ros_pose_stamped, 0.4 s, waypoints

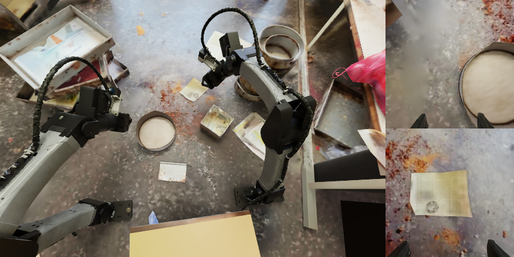R 507 -153 134, 38 36 -85, 69 -72 0, 76. L 328 212 146, 46 -12 -88, -23 -97 1, 51. Camera 52 -14 714, 36 -7 -93, -10 -99 3
right_pose: {position: {x: 0.5067, y: -0.1534, z: 0.1345}, orientation: {x: -0.893, y: -0.359, z: -0.251, w: 0.099}}
right_gripper: {position: 0.0763}
left_pose: {position: {x: 0.3284, y: 0.2123, z: 0.1459}, orientation: {x: 0.964, y: -0.110, z: 0.242, w: 0.032}}
left_gripper: {position: 0.0511}

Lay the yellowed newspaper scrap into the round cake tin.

right_pose: {position: {x: 0.5432, y: -0.1084, z: 0.0519}, orientation: {x: -0.884, y: -0.393, z: -0.229, w: 0.108}}
right_gripper: {position: 0.0758}
left_pose: {position: {x: 0.3412, y: 0.1907, z: 0.0928}, orientation: {x: 0.961, y: -0.110, z: 0.252, w: 0.030}}
left_gripper: {position: 0.0453}
